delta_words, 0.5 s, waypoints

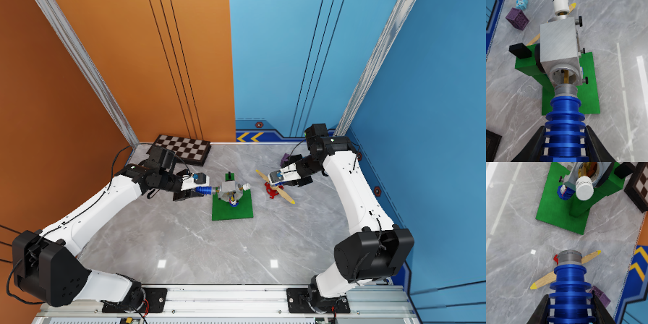R 142 562 394, -47 85 24, -32 -41 85, 40. L -162 604 373, 66 72 21, 1 27 -96, 39. Camera 796, -1 77 64, 100 1 0

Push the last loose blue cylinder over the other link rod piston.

R right 0 tipaway 0 close 40 L right 1 down 2 away 2 tipaway 0 close 39
